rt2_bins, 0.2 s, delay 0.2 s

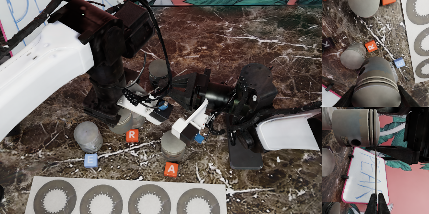R 354 6 162, 24 97 1, -1 -1 100, 2. L 295 104 160, 0 2 -100, -92 38 0, 57. Camera 5 0 713, 48 2 -88, 1 -100 -2

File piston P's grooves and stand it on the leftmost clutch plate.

0 128 128 128 129 128 128 255 128 128 128 128 128 128 208
